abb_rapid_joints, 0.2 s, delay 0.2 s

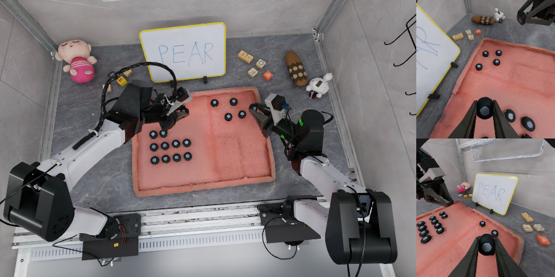R joints -4 74 20 39 -46 -10, 329 -201 158, 72 67 -19, 68 -73 -1, 28. L joints -28 96 62 -13 29 31, 348 30 133, 30 -71 -64, -93 -36 -5, 28. Camera 26 -27 827, 30 -2 -95, -8 -100 0
T_ROB_R: MoveAbsJ [-3.8,73.5,19.5,39.0,-45.7,-10.3], vmax, fine, tool0;
T_ROB_R: g_MoveTo 27.7;
T_ROB_L: MoveAbsJ [-28.0,95.8,61.8,-12.8,28.6,31.3], vmax, fine, tool0;
T_ROB_L: g_MoveTo 27.6;

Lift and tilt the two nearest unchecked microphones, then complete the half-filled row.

T_ROB_R: g_MoveTo 17.4;
T_ROB_L: MoveAbsJ [-27.9,107.3,70.4,-38.7,18.2,49.0], vmax, fine, tool0;
T_ROB_L: g_MoveTo 16.9;
